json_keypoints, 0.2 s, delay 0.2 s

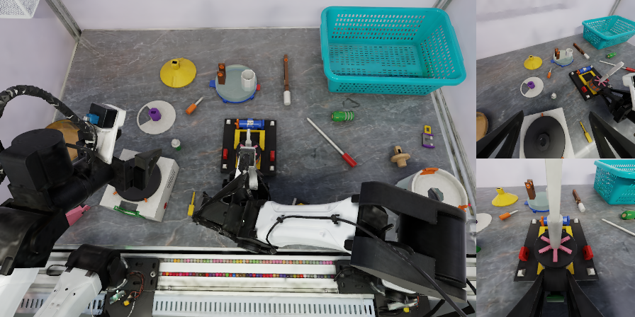R 242 -1 53, 88 -6 -47, -6 -100 0, 26. L 236 219 206, 76 -37 -54, -44 -90 0, 95. Camera 5 -2 693, 38 3 -92, 1 -100 -3
{"right": {"points": [135.8, 5.3, 108.9, 243.2, 21.4, 52.9, 240.2, -24.4, 52.9]}, "left": {"points": [145.2, 262.6, 271.5, 210.8, 166.9, 206.3, 261.0, 270.4, 206.3]}}

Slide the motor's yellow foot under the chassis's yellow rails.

{"right": {"points": [148.9, 0.6, 109.3, 255.1, 5.9, 52.8, 254.2, -14.1, 52.8]}, "left": {"points": [145.1, 262.6, 271.2, 210.7, 166.9, 206.1, 260.9, 270.4, 206.0]}}
